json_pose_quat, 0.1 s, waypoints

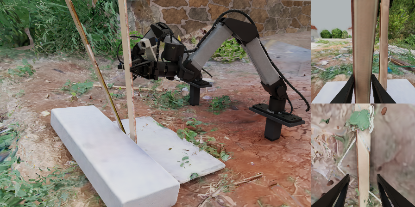R 250 -756 58, 41 -7 -91, -21 -98 -3, 62. L 583 164 356, 97 18 14, 18 -98 0, 38. Camera 905 1028 550, -41 -85 -33, -90 44 0
{"right": {"position": [0.250, -0.756, 0.058], "rotation": [0.010, 0.971, -0.107, 0.214], "gripper": 0.062}, "left": {"position": [0.583, 0.164, 0.356], "rotation": [0.069, -0.651, -0.057, -0.753], "gripper": 0.038}}

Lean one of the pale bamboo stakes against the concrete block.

{"right": {"position": [0.253, -0.757, 0.061], "rotation": [0.013, 0.969, -0.102, 0.224]}, "left": {"position": [0.582, 0.165, 0.355], "rotation": [0.075, -0.651, -0.061, -0.753], "gripper": 0.000}}
